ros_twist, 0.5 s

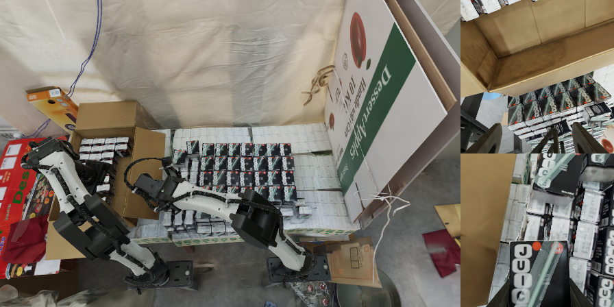R 272 182 106, 54 6 -84, 17 -99 4, 48. L 263 389 173, 12 -24 -96, 95 -26 19, 68. Camera -81 3 967, 49 -2 -87, -4 -100 0

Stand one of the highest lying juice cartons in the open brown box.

right_twist: {linear: {x: 0.018, y: -0.054, z: 0.011}, angular: {x: 0.14, y: -0.10, z: 0.69}}
right_gripper: {position: 0.041}
left_twist: {linear: {x: 0.034, y: -0.101, z: 0.012}, angular: {x: -0.31, y: -0.36, z: -0.50}}
left_gripper: {position: 0.068}
